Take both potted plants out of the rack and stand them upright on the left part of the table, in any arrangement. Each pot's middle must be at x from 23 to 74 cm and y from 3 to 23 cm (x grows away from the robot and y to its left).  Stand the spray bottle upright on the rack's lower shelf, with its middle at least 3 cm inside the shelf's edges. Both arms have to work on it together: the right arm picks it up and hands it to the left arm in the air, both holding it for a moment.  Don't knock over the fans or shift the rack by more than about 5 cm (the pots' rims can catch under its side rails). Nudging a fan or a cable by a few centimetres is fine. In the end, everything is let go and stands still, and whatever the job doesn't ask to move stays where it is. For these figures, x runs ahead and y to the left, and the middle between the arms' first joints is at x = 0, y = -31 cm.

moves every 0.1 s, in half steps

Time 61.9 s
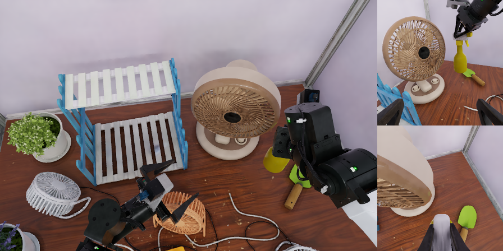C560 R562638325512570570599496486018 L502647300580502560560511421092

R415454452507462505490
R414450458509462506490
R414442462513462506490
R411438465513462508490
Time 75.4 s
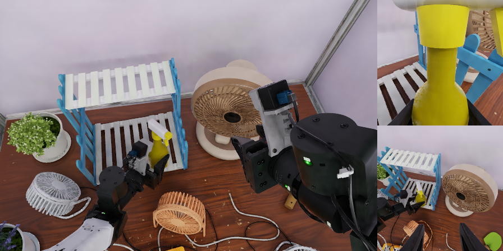C560 R526598302463555575590501544045 L482676331550522584586493450057

R496522509493502495500 L452494560523480496490
R496522509493502495500 L456478563525484496490
R497520508495500495500 L459460568527490497490
R499516506495500495500 L459454578531492498490
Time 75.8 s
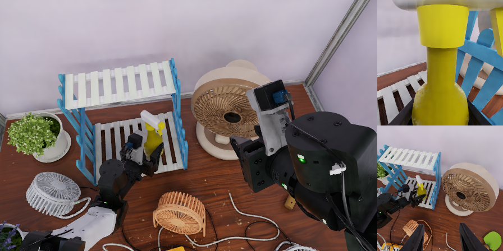C560 R526599303464556574590500544045 L478679340545517588589495456057

R499514506 L466464555522494500490
R499514504 L475490538516496501490
R497514506 L485506528514498503490
R497514506 L487512528514498503490
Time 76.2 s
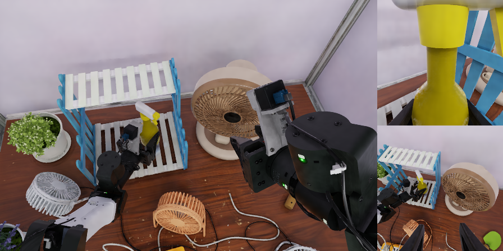C560 R526599303464557574590500544045 L474678349542510590591497458057

R497514506 L485512524512498502490
R497514506 L485498516512498502490
R497514506 L486488512514500503490
R497514506 L486486510514500503490
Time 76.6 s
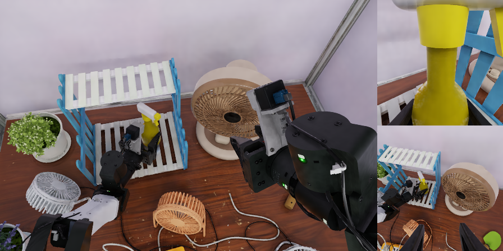C560 R526599303464557574590500544045 L474682351542510590591497458057

R497514506 L486492510514500503490
R497512504 L486500508512498502490
R500508502 L488504508510500502490
L489500506510500502490
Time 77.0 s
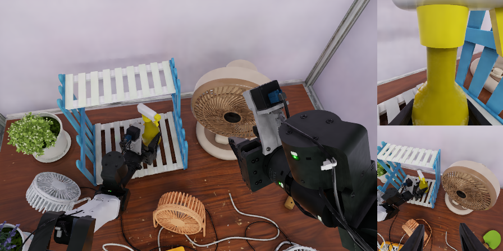C560 R525601303465558573590500544045 L474684352542509590591497458057

L489492506510500502490
L487492502509498504490
L487492502508500503490
L487492502508500503490
L487490502508500503490
L487492502508500503490
L487492502508500503490
L487492502508500503490
L487492502508500503490
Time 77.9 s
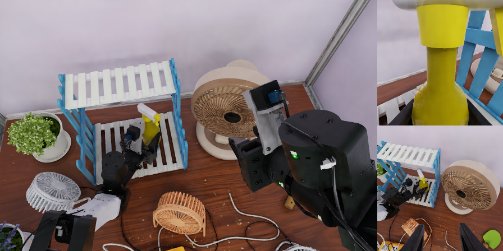C560 R525601303465559573590500544045 L474684352542508591591498458057

L487490502508500503490
L489492502508500501490
L494492501506500501490
L498494500
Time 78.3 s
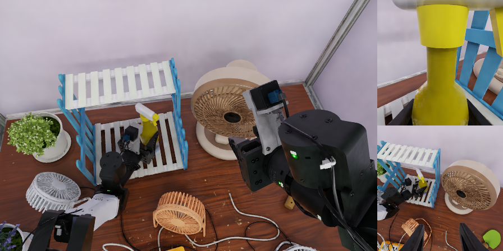C560 R525601303465559573590500544045 L472684353541507591591499459057

L500492498
L500492498
L500492498
L500492498
L500492498
L500494498
L500496498
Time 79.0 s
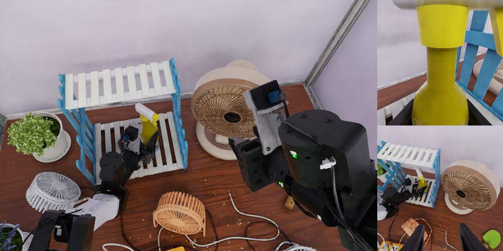C560 R525601303465559573590500544045 L472683353541506591591500459057

hold
L500498498500500500534
L500498498500500500534
L500496498500500500529
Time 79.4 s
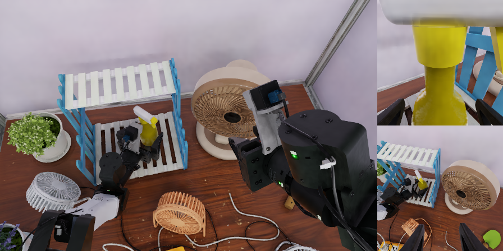C560 R525601303465559573590500544045 L473682353541504591591500459089

L498500498
L490492476
L480484456
L474468432491504502500
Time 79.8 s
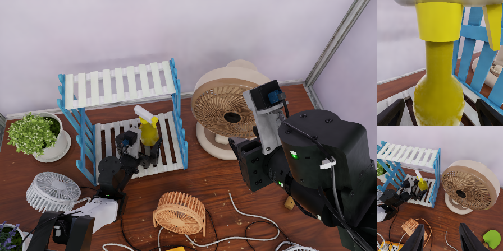C560 R525601303465559573590500544045 L471686348541508591591499459090

L475432426491506502500
L486408432489510504500
L499414437480514507500
L509446441470516509500
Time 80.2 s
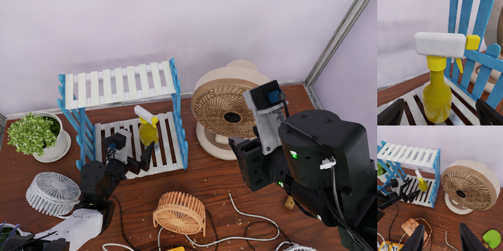C560 R525601303465559573590500544045 L468672340543509590590500456090

L509480439460516509500
L509506443455514510500
L506516444455512510500
L504520448462510509500
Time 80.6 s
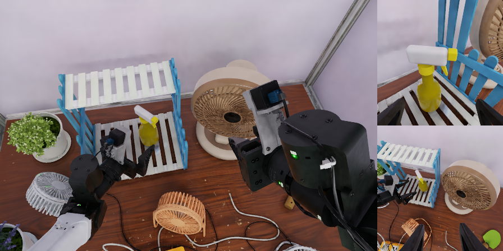C560 R525601303465559573590500544045 L469665333549522584587498450090

L502514454466508506500
L500510465475506504500
L499508473481504503500
L499504482487502502500
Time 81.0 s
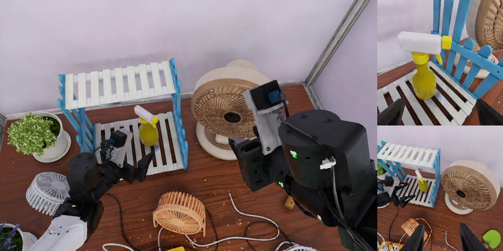C560 R525601303465559573590500544045 L470667330551531580585495448090

L499496486492502501500
L500490488
L500488488
L500488490
L500488490
L500488490
L500488490
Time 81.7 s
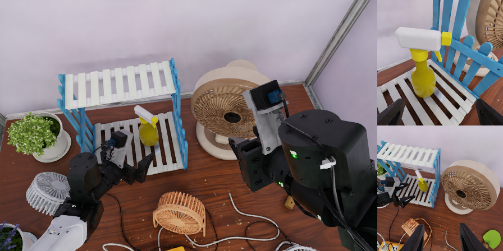C560 R525601303465559573590500544045 L470668330551533580585494448090

L500488490
L500486490
L499488494
L499494496
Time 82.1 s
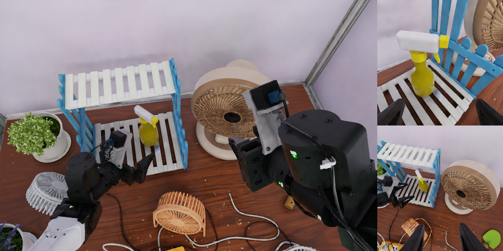C560 R525601303465559573590500544045 L470666329551533579585494448090

hold
hold
hold
hold
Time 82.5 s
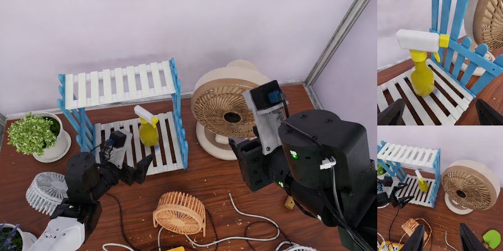C560 R525601303465559573590500544045 L470666328551534579585493448090

hold
hold
hold
hold
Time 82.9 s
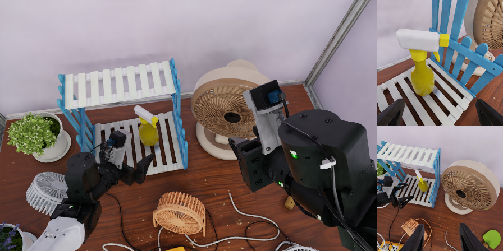C560 R525601303465559573590500544045 L470666328551534579585493448090

hold
hold
hold
hold
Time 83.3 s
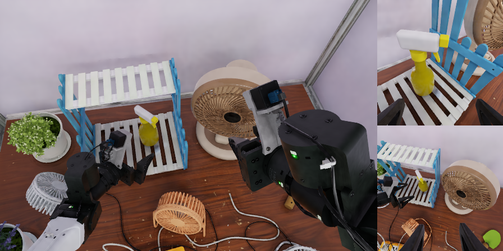C560 R525601303465559573590500544045 L470666328551534579585493448090

hold
hold
hold
hold
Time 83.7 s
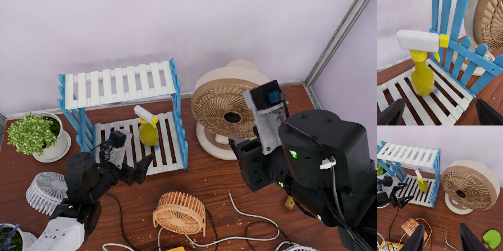C560 R525601303465559573590500544045 L470666328551534579585493448090

done
